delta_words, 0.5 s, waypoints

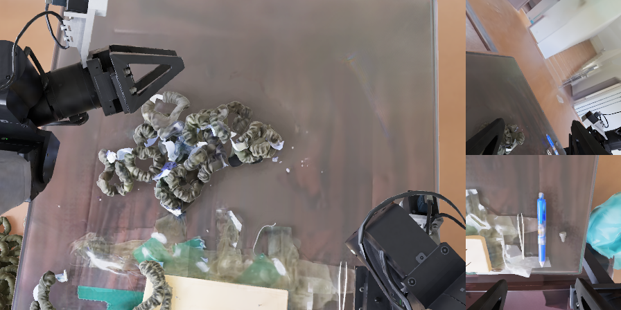R 159 722 36, -3 100 9, 99 4 -10, 73. L -99 667 311, 95 4 32, 21 -82 -52, 73. Camera 840, -3 96 28, 100 4 0

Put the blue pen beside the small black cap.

done
